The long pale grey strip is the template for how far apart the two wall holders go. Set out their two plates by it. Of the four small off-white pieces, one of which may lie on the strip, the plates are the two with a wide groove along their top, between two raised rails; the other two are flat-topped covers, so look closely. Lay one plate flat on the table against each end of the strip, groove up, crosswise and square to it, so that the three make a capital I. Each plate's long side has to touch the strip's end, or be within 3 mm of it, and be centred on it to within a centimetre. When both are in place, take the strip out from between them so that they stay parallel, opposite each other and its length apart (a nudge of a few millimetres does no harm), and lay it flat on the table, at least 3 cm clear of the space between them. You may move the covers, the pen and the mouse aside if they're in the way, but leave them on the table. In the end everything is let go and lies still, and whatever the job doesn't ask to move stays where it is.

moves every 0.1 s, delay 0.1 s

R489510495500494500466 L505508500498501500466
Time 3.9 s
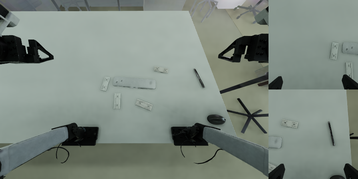C569 R588562306500587550600502497095 L411563307500587549600498503094

R478519490499489500466 L509516501496501500466
R478518490500489500482 L510517500496501500481
R474514490502486500500 L511519500495500500500
R472514491504485500500 L511520501496500501500
R469519489503483500500 L512523500495500501500
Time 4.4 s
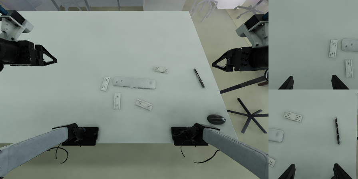C569 R582571302495589546600502507062 L415569307502589545600498499061

R466520488503482501500 L513525500495499500500
R466520489503482501500 L513524501495499500500
R467519490503482501500 L513523501495499501500
R467520489503482501500 L514525501494499501500
R467521489503482501500 L514527501494499501500
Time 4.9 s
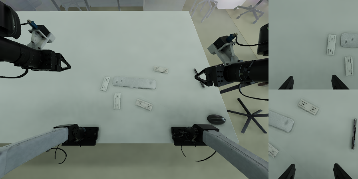C569 R569582296485589543596502529062 L421579307503593538600499495061

R468520489503483501500 L513529501493499501500
R467520489503483501500 L513530502493499501500
R467520490503483501500 L513530503493499501500
R468520490503484501500 L512529502493499501500
R469521490503484501500 L513529501492499501500
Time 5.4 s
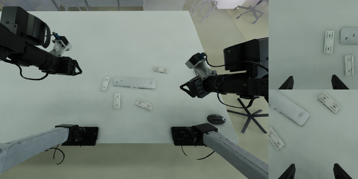C569 R557593290476590538586502550062 L428590308503595530600499492061

R468521490503484502500 L514529501492499501500
R470520490503485502500 L514529500492499502500
R469520490503484502500 L513530499492499502500
R467521490503484502500 L513531499492499502500
R468520490503484502500 L512529499492499502500
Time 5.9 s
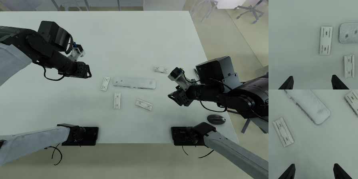C569 R545604284469590531573502568062 L434601309503598521599499489061

R467521490503484502500 L513530499492499502500
R467522491502484501500 L513531499492499502500
R468523491502485501500 L513530498492499502500
R470521492502486501500 L512529497492499502500
R473517494502488502500 L511526497492499502500
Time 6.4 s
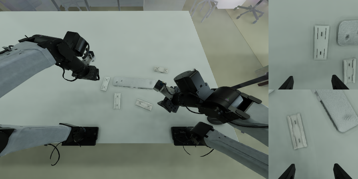C569 R533614278463590523556502583062 L441611311503599513599499487061

R476514496503489502500 L509523496493499502500
R480512497502491502500 L507520495494499502500
R485508497502492502500 L504516494495499502500
R487506497501493501500 L504514494494499502500
R488505496501494501500 L503514494494499502500
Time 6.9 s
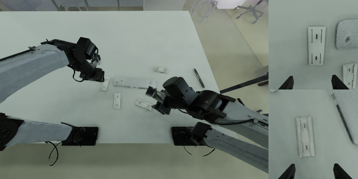C569 R526620276460590520546501589062 L445618311502600509599499486061

R489506495500494501500 L503514494494499502500
R490507495500495501500 L503512494495499502500
R491507495500495501500 L504511494495499502500
R491507494500495501500 L503512494494499502500
R492505495500495501500 L502511493494499502500
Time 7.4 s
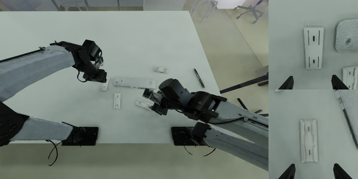C569 R523622275459589518541500591062 L447622311501600506599500485061

R494503496500496500500 L501508494495499502500
R496502497500497500500 L500504494497499501500
R498501497 L500502495497499501500
R498500498 L499502494497498501500
R499501497 L499502493497498501500
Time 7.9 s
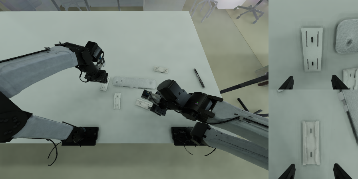C569 R521623275459589518539500592062 L447624311501600505599500484061

R499501497 L499502493497498502500
R499501498 L499502494497499502500
L498502494497499501500
L497502495497499501500
L497502496
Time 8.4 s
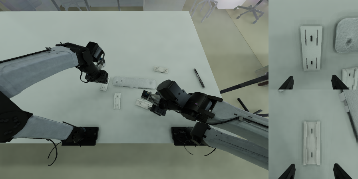C569 R521623274458589517538500592062 L448624311500600503599500485061

L498501497
L498501499
hold
hold
hold
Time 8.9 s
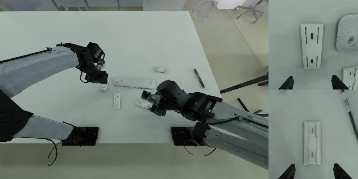C569 R521624274458589517538500593062 L447624310500600502599500486061

hold
R505510496 L500511501
R510518494 L500520501
R510518493499499500500 L500521502
R506513498 L500520505
R500507502503499504500 L501515508503501499500
R501508503503500504500 L501514508504501499500
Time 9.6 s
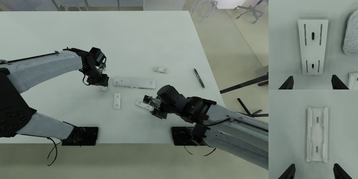C569 R524631270460591513536502593062 L447631308499600498599501486061

R501505504503501503500 L501511507503501499500
R499503506503501503500 L501509507503501499500
R497502507503501503500 L501508507503501499500
R499504506502501502500 L501509506
R500505505 L500508505
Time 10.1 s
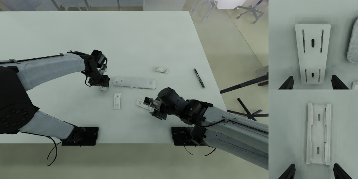C569 R525635270458590514535501594062 L447635309499600500599501486061

R500505504 L500508505
R500506504 L500508505
R500504504 L500507504
R500502504 L500505504
R500499505 L500502505
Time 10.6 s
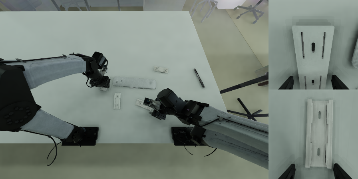C569 R525638270458590515535501594062 L447638309499600500599501486061

R500499504 L500501505
R501499503 L500501504
R501500503 L500501503
R502500503 L500501502
R501500502
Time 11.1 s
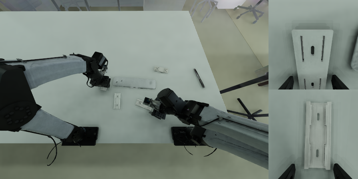C569 R525638271458589515536501593062 L447638310500600501599501486061

hold
hold
hold
hold
R500500500500500500460 L500500500500500501460
R500500500500500500460 L500500500500500501460
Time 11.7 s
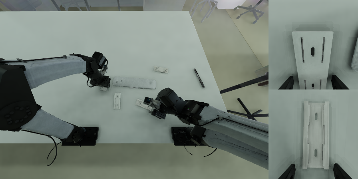C569 R525638271458589516536501593052 L447638310500600502599500485052

R500500500500500500460 L500500500500500500460
R500500500500500500461 L500500500500500500461
R500500500500500500461 L500500500500500500461
R500500500500500500461 L500500499500500500461
R500493500 L500497500
R500486500 L500494500
R502481503500505500490 L500490499
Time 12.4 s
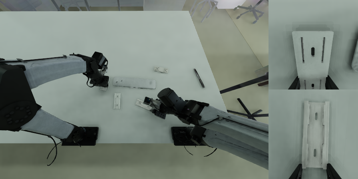C569 R525638271458589515536501593040 L447638310500600502599501485039

R504477508500510500490 L500486500
R507480514501517501490 L499481499
R512485518500523500490 L499476500
R515490520500527499490 L496472500
R515491522501529499490 L492468500503500499490
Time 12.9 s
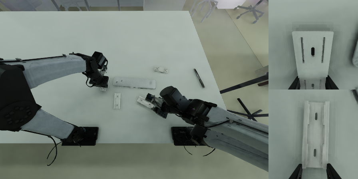C569 R527633273460589520548502588040 L447637309499600499599501485039

R514490524502529500490 L484470495503500499490
R514489526502530501490 L479473492503500499490
R514489527503531501490 L474480487
R514489526503531501490 L471488482
R514490526503531501490 L473495481
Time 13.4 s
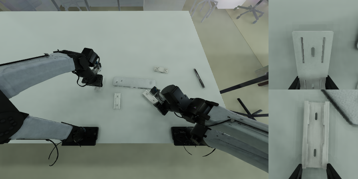C569 R532633279469590530573502568040 L439630306499600501599501487039

R515491526503531500490 L476499484
R516492526503531500490 L483503489502503500490
R516491526503531500490 L487505494503503499490
R516491526503531500490 L493506500504502499490
R516491526503531500490 L496506504505502499490
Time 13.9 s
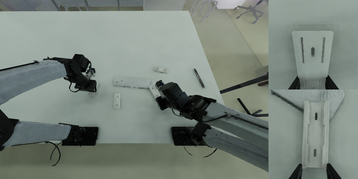C569 R537633286482590538592501540040 L430633299498600497599501487040

R516492525504530500490 L499505506505502499490
R516493523504529499490 L500504506505501499490
R513493519504524499490 L500502506504500499490
R511492518504521499490 L501502505503500499490
R510492517504519499490 L501502505
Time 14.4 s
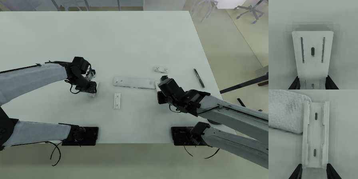C569 R541633292494591542599501512040 L429636299499600499599501485040

R510493516503518499490 L501503503
R506495514503515498490 L500504502
R503496512503512498490 L500504501
R501496510503510498490 L500503502
R501495508504507498490 L501501502
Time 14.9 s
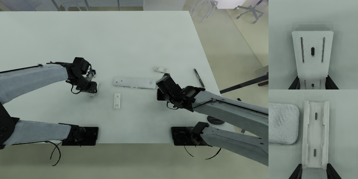C569 R543634296501591542600501496040 L429638300499600500599501485040

R501493508504506498490 L501500502
R501492507504504498490
R501492507504503498490
R501492507504503498490
R501492506504503498490
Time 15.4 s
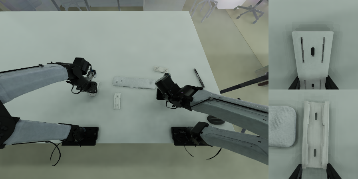C569 R543634296503591542600501492040 L429638300499600501599501485040

R501493505503502499490
R502496503
R502499501
hold
hold
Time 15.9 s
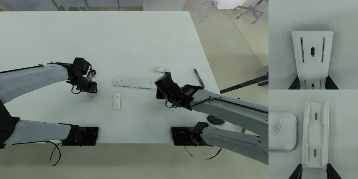C569 R543633298505589545600499490040 L429638300499600501599501485040

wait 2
R498501500 L500499500501500500522
R497503501 L500499500501500500522
R496505501500499500490 L500499501501500500520
R495506502 L500498502
R494506502 L500498502
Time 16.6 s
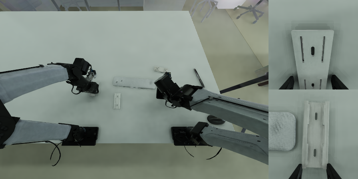C569 R543633298505589544600499490040 L429638300499600501599501485060

R493506503501498501490 L500498502
R493505503 L500491501
R494505503 L500485501
R494505502 L504473498
R495505501 L509464496499499500500
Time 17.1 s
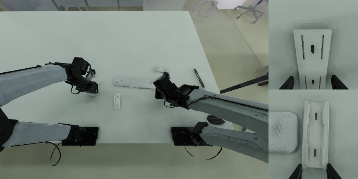C569 R542635299505589545600499491040 L429636300499600502599501485060

R495505500 L522468488499497500500
R495504500501498500490 L532477480498495500500
R495504500 L539486472496494501500
R497504500 L526493478495493501500
R498503500 L525496479496490501500
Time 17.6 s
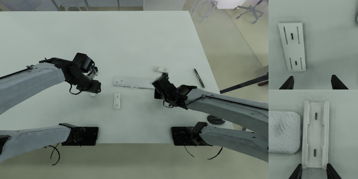C569 R541636299504589545600499492040 L440626297500600505599501484060

R497503500 L528498478497489501500
R497503500 L536497475498490501500
R497503500 L528498479497491501500
R498502500 L526499479497489501500
R498502500 L527499479497488502500
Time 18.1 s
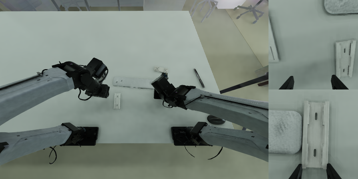C569 R540636299504589545600499493040 L452624290501600504599500489060

R498502500 L532498477498490502500
R498502500 L528498481498491502500
R499502500 L522497486498490501500
L519498490498490502500
R500502500 L517499491498492502500
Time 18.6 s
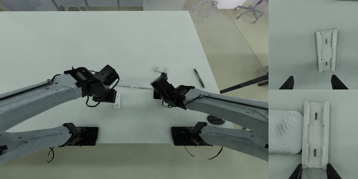C569 R540636299504589546600499493040 L463624282501600503600499496060

R500502499 L515500491498493502500
R500502499 L512500492498494502500
R500502499 L510500493498495502500
R501502499 L510501494498496502500
R501502499 L509501494498496503500
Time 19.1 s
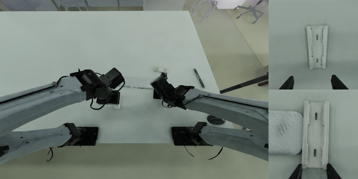C569 R539637299504589546600499493040 L468623280501600503600499500060

R501502498 L510501494498496503500
R501502498 L508500495498497502500
R501501498 L505501497498497502500
R501501498 L502501498498497503500
L502501498498498503500
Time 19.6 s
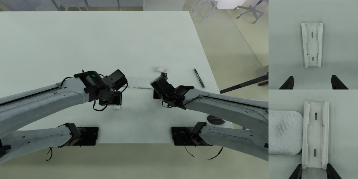C569 R539637299504589546600499493040 L470623279501600503600499502060

L502501498498498503500
L501501497498499502500
L500501498
L499501498
hold
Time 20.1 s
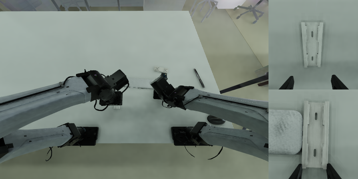C569 R539637299504589546600499493040 L471623278500600502600500504060

hold
hold
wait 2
R500500500499500500528 L501503497
R500500500500500501528 L501507493
R500500500500500501525 L501512490
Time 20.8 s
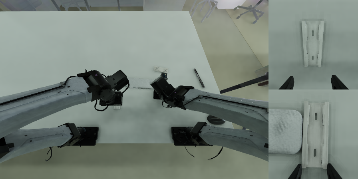C569 R540637299504589545600499493053 L471624278499600501600501504060

L499517488
L498519488
R499499501 L500519490
R499492501 L501517493
R499485501 L502516495
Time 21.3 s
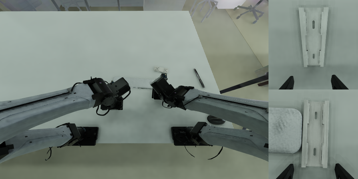C569 R540637298504589545600499493066 L471629273497600500600503503060

R502473502 L501515497
R504463504 L501514497
R513459505501499500529 L500513498
R524461505500499499529 L499512499
R531467502498498498515 L499512499
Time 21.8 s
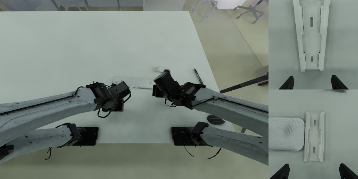C569 R541627300502588547600502492087 L472633272499600501600501503060

R534470501497497497500 L498511499
R535472502498495498500 L498510498
R536472503498494498500 L497510498
R535472503499494499500 L497510498
R531472504499493499500 L497510498
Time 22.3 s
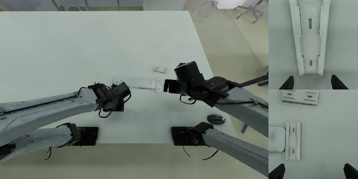C569 R557617301504589546599501490094 L472635272500600501600500504060

R526474503499492499500 L497509498
R521478502499492499500 L497508498
R516481502500493499500 L497507498
R512483502500494500500 L496507498
R510484503501494500500 L496507497
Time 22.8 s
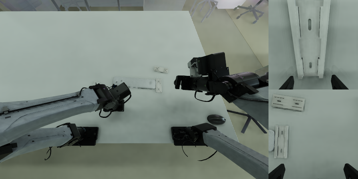C569 R568610302503590544600500492094 L472636272500600502600500504060

R508484504501495500500 L496507497
R506485504502496500500 L497506498
R506485504502497501500 L499503500
R506486504502497501500
R507485504502497501500 L500501500
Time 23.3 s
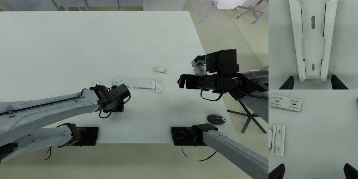C569 R572608302502590543600500495094 L471638271499600501600501504060

R505486504502497500500
R502488504503498500500
R500489504503498500500
R499490504503498501500
R500490504502498501500
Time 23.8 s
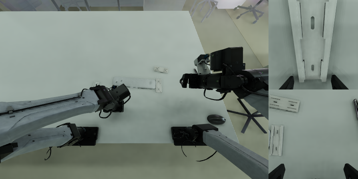C569 R573606302502590543600500496094 L471638271500600501600500504060

R500490504
R500491504
R499495502
hold
hold
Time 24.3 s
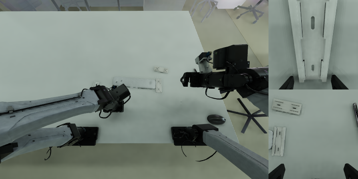C569 R573604303501589545600500497094 L471638271499600501600500504060

hold
hold
hold
L500500500500500501460
L500500500500500501460
L500500500500500501460
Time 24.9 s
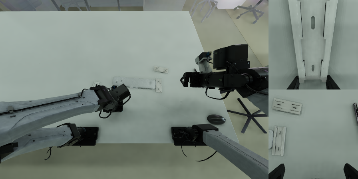C569 R573604303501590545600500497094 L471638271499600501600501504041

L500500500500500501461
L500500500500500501461
L500500500500500501461
L500494500
L500487500
L495481507
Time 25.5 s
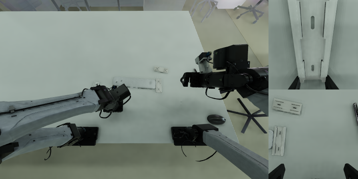C569 R573604303501590545600500497094 L471638271498600501600502504040

L493476514501502499490
L487478526502503498490
L480482535502505498490
L480486535502506498490
L480489536502509498490
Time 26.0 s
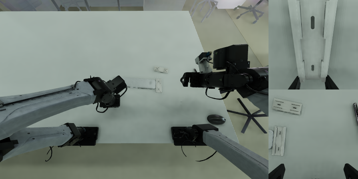C569 R573604303501590545600500497094 L466633278497600499600503506040

L480492537502510498490
L479494538502510499490
L479495539502510499490
L480495538502511499490
L481494537502510499490
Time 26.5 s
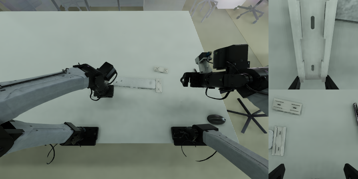C569 R573604303501590545600500497094 L457632292498600499600502503040

L486495528503509499490
L489495524503509499490
L490495521503508499490
L491495523503506499490
L492495521503505499490
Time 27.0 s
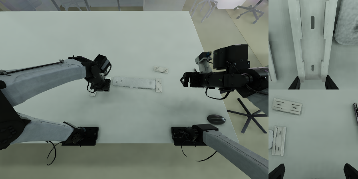C569 R573604303501590545600500497094 L452632301498600499600502497040

L493495517502505499490
L494495514502505500490
L497497513502504500490
L500498513503504499490
L501500514503503499490
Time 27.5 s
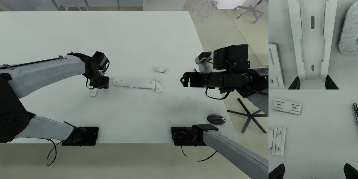C569 R573604303501590545600500497094 L450633305498600499600502494040

L501499514503503499490
L501497514504502499490
L501495513505502499490
L500494512505502499490
L500494512505502499490
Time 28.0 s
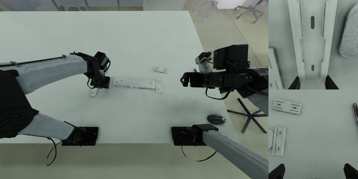C569 R573604303501590545600500497094 L450634305498600497600502493040

L500494512505502499490
L500495510504501499490
L500496507503501499490
L500497504
L500498502
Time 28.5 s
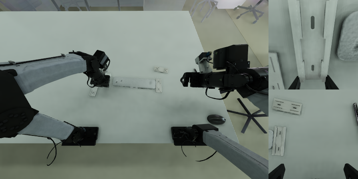C569 R573604303501590545600500497094 L450633308499600500600501492040

L500498501
L500498501
L500498501
L500498500
hold
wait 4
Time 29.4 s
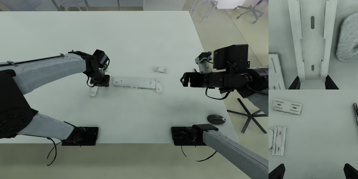C569 R573604303501590545600500497094 L450633308499600501600501492040

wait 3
L503505499
L506509499
L507510499
L507513498
L507515496
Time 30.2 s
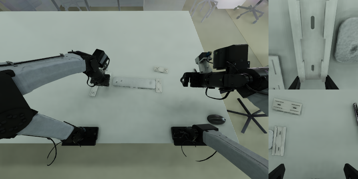C569 R573604303501590545600500497094 L451632309500600503600500492040

L507517495
L507519493497498501490
L507520492496498502490
L506519492496499502490
L505518493496499502490
